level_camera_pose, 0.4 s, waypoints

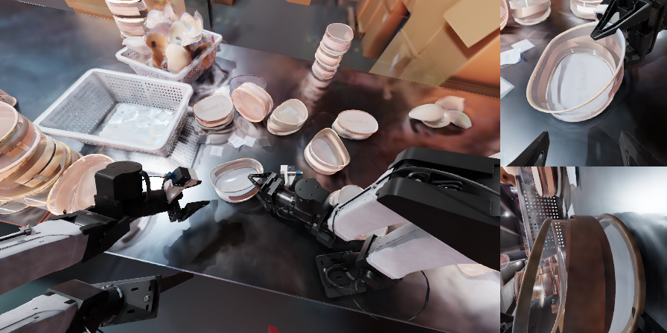R 49 479 201, -76 36 54, 27 93 -23, 76. L -107 454 161, 78 48 39, 45 -1 -89, 66. Camera 530, 6 87 49, 100 -7 0
R512620300424536554527593477076 L473613290578548539545499411066

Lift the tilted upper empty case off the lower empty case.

R512619301425536555527593476094 L473614290578549539545499411064
